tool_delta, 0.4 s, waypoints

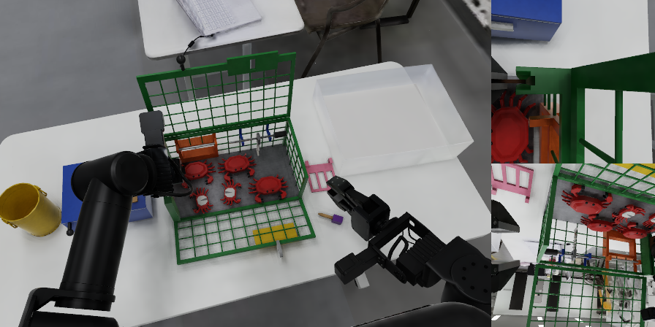R 192 714 320, -54 29 79, -20 -96 21, 29. L -188 808 396, -9 91 40, 98 1 19, 4. Camera 863, 0 88 47, 100 0 0

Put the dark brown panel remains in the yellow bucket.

R500500500500500500499 L564483356502507500496
